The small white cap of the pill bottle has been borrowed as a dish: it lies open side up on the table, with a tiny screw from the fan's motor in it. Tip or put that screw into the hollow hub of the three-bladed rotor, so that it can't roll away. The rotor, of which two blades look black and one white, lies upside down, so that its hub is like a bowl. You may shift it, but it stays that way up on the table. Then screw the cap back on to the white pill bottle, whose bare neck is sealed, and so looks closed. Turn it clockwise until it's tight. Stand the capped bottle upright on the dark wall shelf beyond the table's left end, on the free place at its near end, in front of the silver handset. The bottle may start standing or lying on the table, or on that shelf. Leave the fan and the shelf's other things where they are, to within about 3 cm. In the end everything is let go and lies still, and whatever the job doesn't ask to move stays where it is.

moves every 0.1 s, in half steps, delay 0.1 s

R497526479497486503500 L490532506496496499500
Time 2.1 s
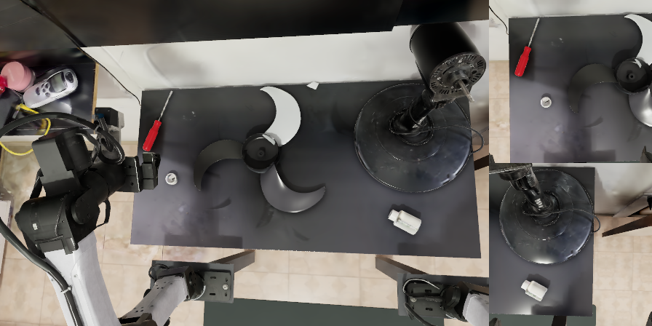C575 R589671279500589545600500500092 L415669285503587549600500495092

R497554458492472508500 L480562511490492499500
R481582437496452515500 L470600511486486498492
R463592430505436522500 L463620509484482498492
R443602435513428522493 L463634499482484497492
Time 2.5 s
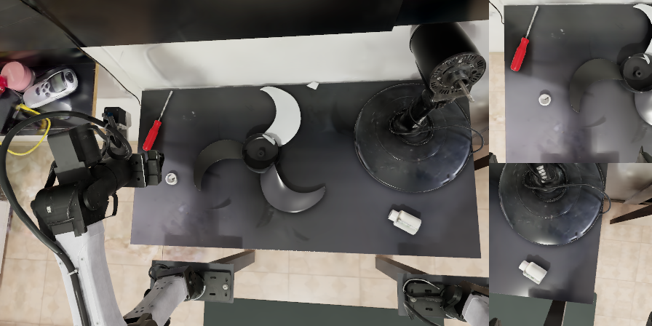C575 R590684271491593536599506510092 L412682287502590543600498498086

R431606449517426521493 L466632495484486498495
R426612468512432509494 L466632497485488500493
R426616483504438499500 L465634501487488501495
R423618492492440483500 L461638498487486501493
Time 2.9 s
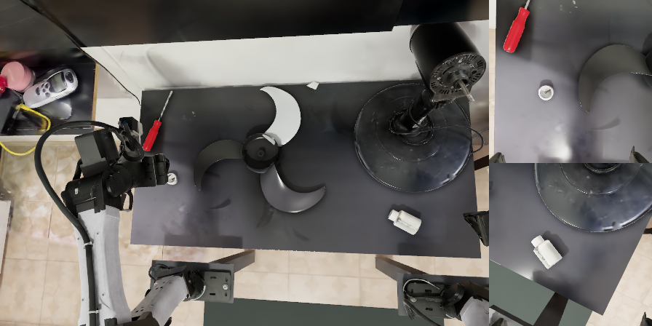C575 R581705262473591531590513542084 L407706288501594535600498505076

R425622493480444472500 L459642491485486500495
R430620492474442458495 L461640483485486500493
R435622489468442448495 L464642478485486500495
R447626490474450448495 L471642478487488501493
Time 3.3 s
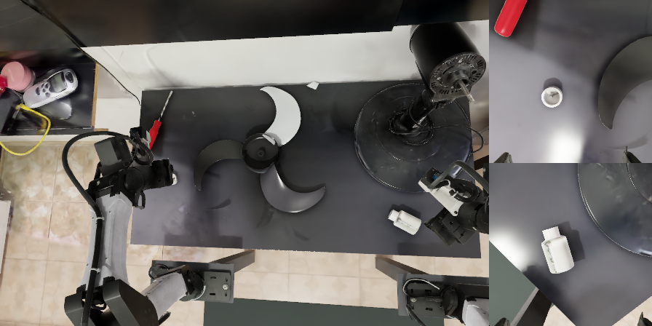C575 R566726262477597512567507574080 L401731287498596529599498512067

R461632490484458452500 L477644479490488499495
R487610488491476464500 L484616483490492499500
R504586486494490478500 L491588485492494500500
R510544494499500487500 L493544496
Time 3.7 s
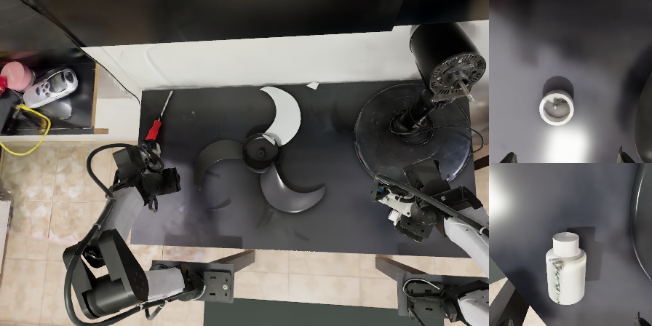C575 R558747260496600499547503588076 L398753285497597524599499516062

R505518495500502494500 L492518498
R501504498 L494506500
L493502502
L494502500
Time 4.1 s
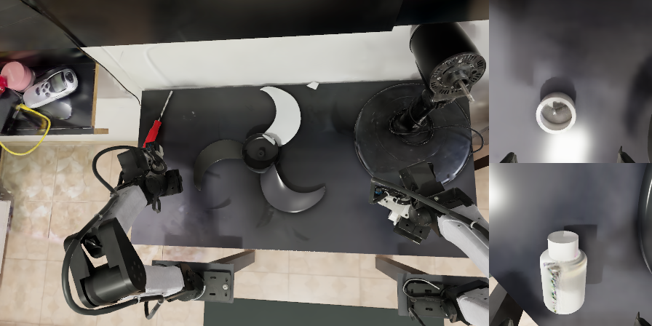C575 R559751259500600498547502588076 L398757284497597524599499517062

L494502500
L494504500
L496502499
hold
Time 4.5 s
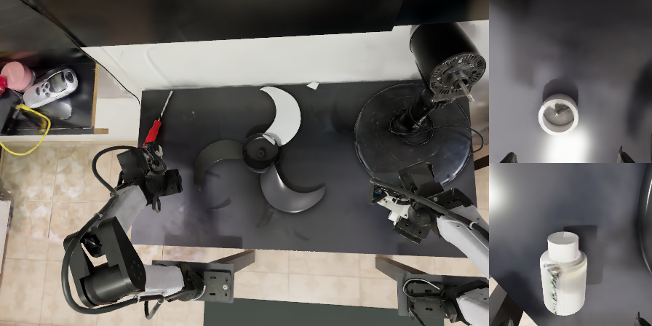C575 R559751259500600499547501588076 L398757284496597524598499518062

hold
hold
R499528489500500500494 L492518506500500500494
R499554479500502500494 L484534514500500500494
R503568474495504497500 L487546511
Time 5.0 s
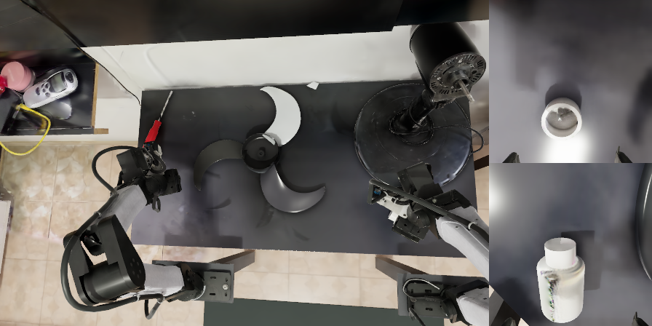C575 R558753260499600501548499588072 L397759285496597524598500519057

R506566479495504497500 L492542514
R502552492 L495530517
R504540493 L498524516
R503526495496500499490 L498512516502504501491
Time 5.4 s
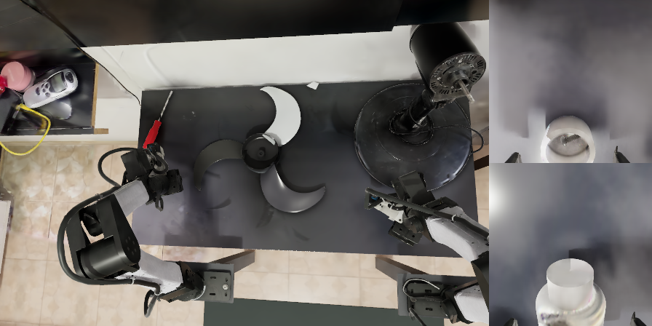C575 R558764257500600500549500587071 L396767285496597522598499520056

R503516495496500499490 L498506516502504501491
R501508496498500499495 L498498516
R501504498 L497496518
L497494518
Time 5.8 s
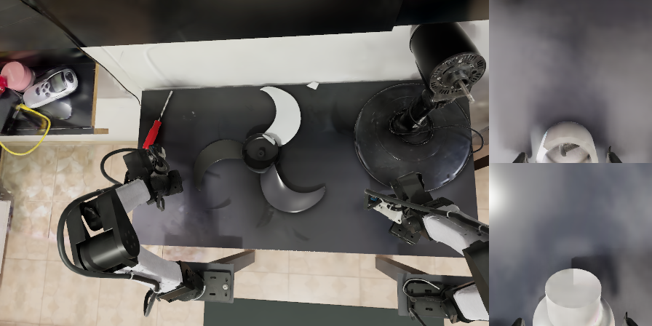C575 R559766257501600499549500587061 L396769285496598521598499520048

L497494518
L497494518
L497494518
L497494518
L498494514
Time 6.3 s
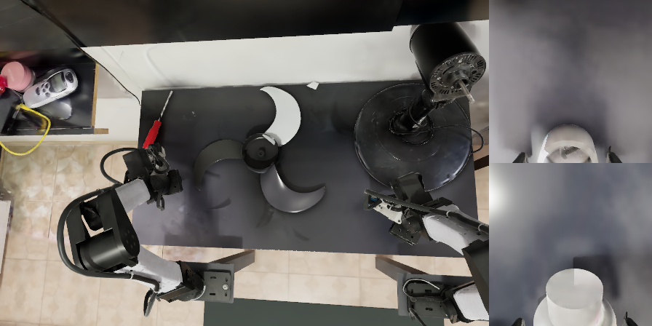C575 R559767256501600499549501587061 L395769286496597522598499520048

L500496508
hold
hold
hold
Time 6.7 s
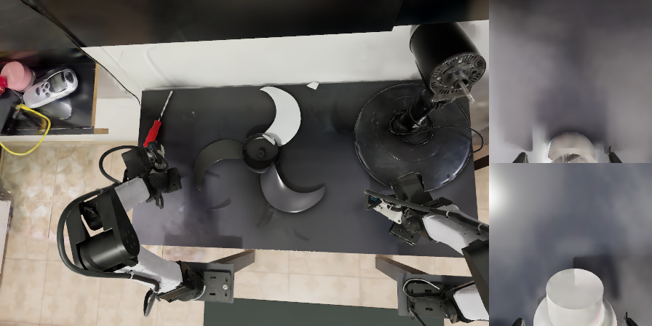C575 R559767256501600499549501587061 L395768287496597523598500519048

hold
R500500500500500500460 L501500498500500500460
R499500502500500500460 L501500498500500500460
R499500502500500500460 L501500498500500500467
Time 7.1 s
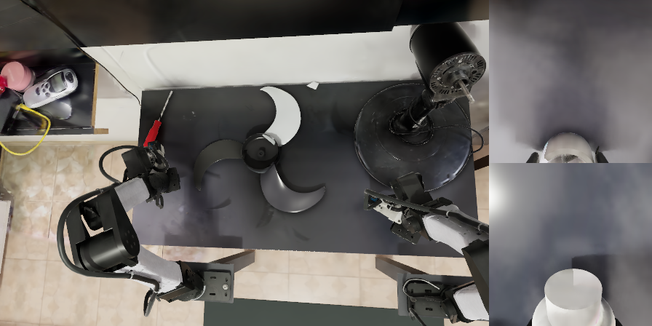C575 R559767256501600499549501587043 L395768287496597523598500519033

R499500502500500500460 L501500498500500500467
R499498502500500500460 L501500498500500500467
R492466506500506500490 L502488501
R483432510500512500490 L501474502
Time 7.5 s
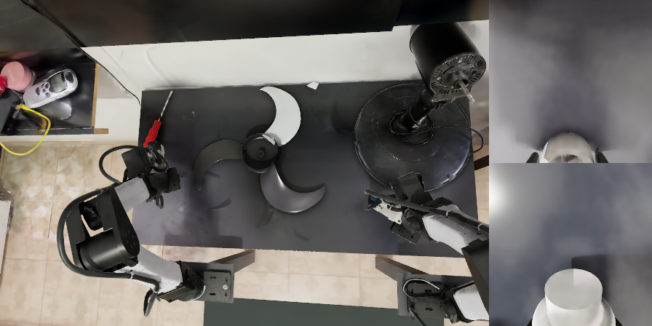C575 R559767256501600497549502587043 L395768287496597523598500519033

R437420527505538503490 L503454505
R395422553513564506490 L503436513506498500490
R371454541509586504490 L507424527512496501490
R366482521503600503490 L514424526512496501490
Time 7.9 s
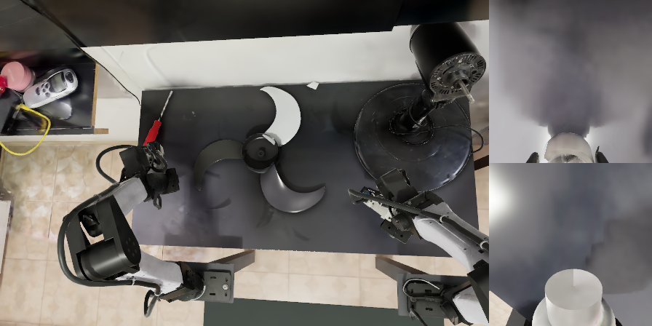C575 R550757257503600496561501579043 L396763286497598521598499518033

R366496491496608501490 L529434522513494499490
R365492479492614498490 L536442520513492497490
R353478486498618499490 L545454518514488493490
R341470497504622499490 L552464514513486491490
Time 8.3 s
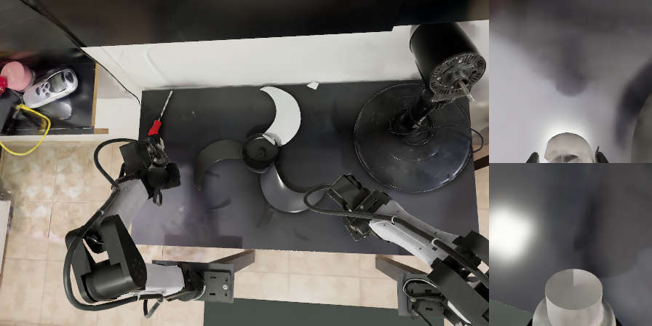C575 R529756255505600494590499545043 L401754290497597526598498518033

R336474496508624502490 L558476507513486491490
R334484493510624503490 L562488502511486489490
R348512481508620502490 L563494496510484486490
R357538470508614502490 L561494495510484486490
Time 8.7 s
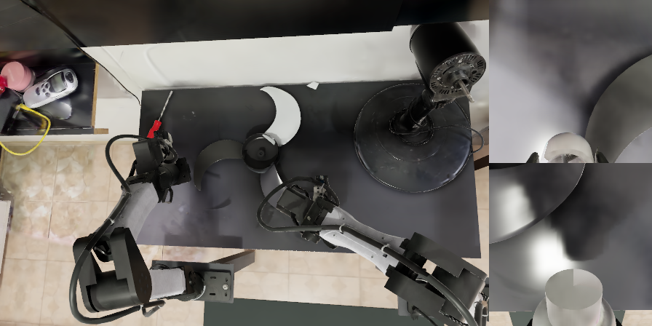C575 R502755253502600496600497492043 L410751293499595532598494520033

R405554477506588502490 L563490498512484485490
R447558490506562502490 L561486497512484485490
R476538506506538502490 L561486495513484483490
R484524512504522501490 L559484495513484483490
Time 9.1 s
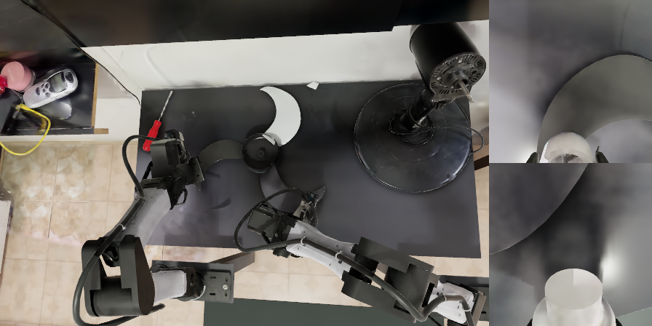C575 R488765247502600497589497455043 L420750294503592539597487523033

R490510516504512501490 L560482493513484481490
R488506515506508502490 L558480493513484481490
R490504514506506502522 L556478492513484481490
R492504516506504502522 L554478491511484480490
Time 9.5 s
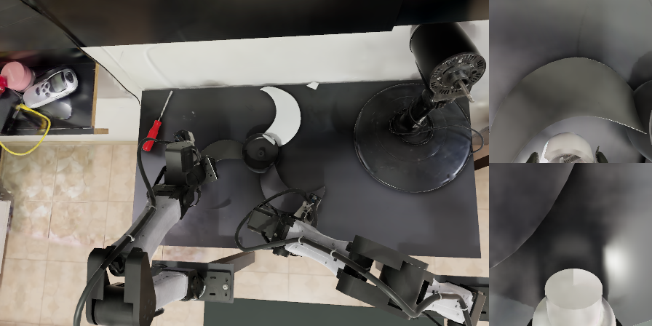C575 R488767247502600497586497450044 L430747295509588547594478525033

R494490515504504501523 L552478491512484478490
R494474513504502499505 L552478491512484478490
R494440515503504503500 L551478489510486478490
R487406519506504508500 L549476488510486478490
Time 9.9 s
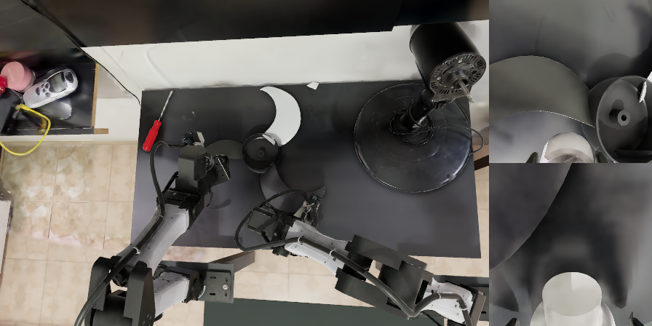C575 R489767247504600496586495449068 L441743296516583554591466525033

R500378533508512533500 L547476488510486478490
R511362546510522556500 L545476485510486478490
R536384565494530571500 L544476483509486475490
R546420576476532576500 L544476483509486475490
